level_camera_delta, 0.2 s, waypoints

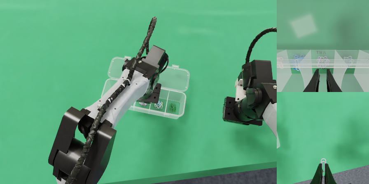R 286 689 226, 4 99 16, 98 0 -20, 7. L 19 750 313, 3 99 15, 98 0 -20, 15. Camera 797, 0 91 41, 100 0 0

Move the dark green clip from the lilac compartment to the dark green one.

R500500500500500500493 L499518496497501501499
